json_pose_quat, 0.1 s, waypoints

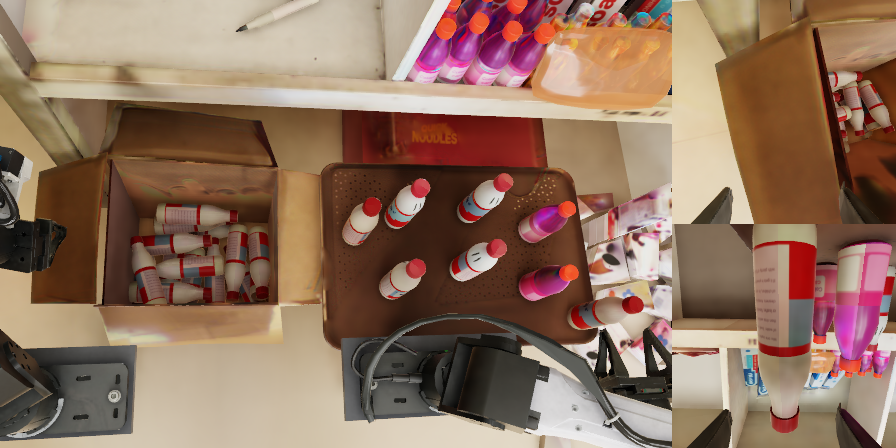R 46 -536 439, 98 -1 -19, 0 100 -2, 62. L 224 281 382, 43 -26 -87, -22 -96 18, 62. Camera -4 12 1184, 28 -17 -95, -5 -99 16
{"right": {"position": [0.046, -0.536, 0.439], "rotation": [0.638, -0.006, 0.770, -0.010], "gripper": 0.062}, "left": {"position": [0.224, 0.281, 0.382], "rotation": [0.112, 0.962, -0.086, 0.232], "gripper": 0.062}}

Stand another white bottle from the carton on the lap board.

{"done": true}
